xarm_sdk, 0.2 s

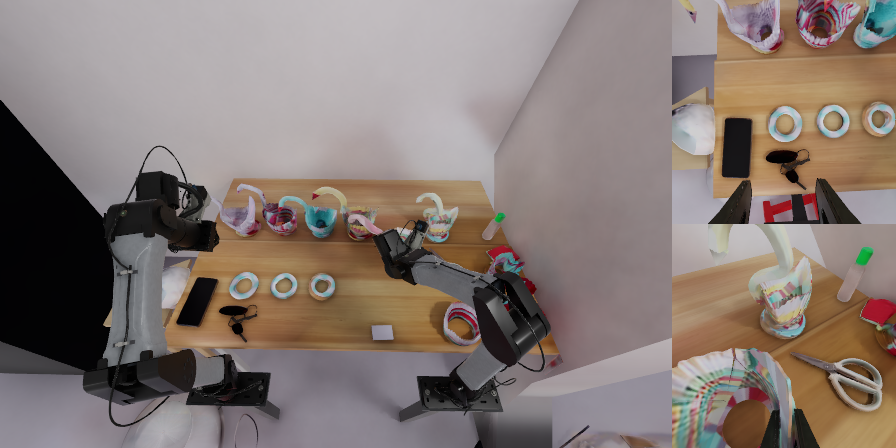R 384 -229 148, 70 -53 -48, -58 -81 7, 11. L 276 349 320, 47 -2 -88, -4 -100 1, 46. Camera -120 24 881, 63 1 -78, 2 -100 1
right.set_servo_cartesian([383.6, -229.1, 147.9, 171.7, -61.1, -28.0])
right.set_gripper_position(105)
left.set_servo_cartesian([276.4, 349.1, 319.5, 179.5, -27.9, -1.9])
left.set_gripper_position(423)

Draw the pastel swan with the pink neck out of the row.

right.set_servo_cartesian([385.0, -246.5, 124.8, 177.2, -54.0, -34.8])
right.set_gripper_position(92)
left.set_servo_cartesian([276.4, 349.1, 319.6, 179.5, -27.9, -1.9])
left.set_gripper_position(424)
